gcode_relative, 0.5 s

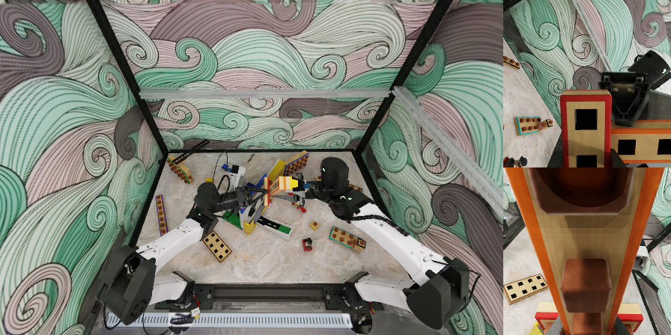R 249 -16 330, 10 98 -18, 89 -1 46, 31. L 261 21 301, 23 -97 7, -46 -4 89, 31. Camera -116 52 876, 65 1 -76, 0 -100 -1

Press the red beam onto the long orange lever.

T1 G91 G1 X0.1 Y0.2 Z0.1 A-0.2 B0.5 C-0.1 S0.0
T2 G91 G1 X-0.5 Y-0.4 Z0.9 A0.0 B0.0 C0.0 S53.5
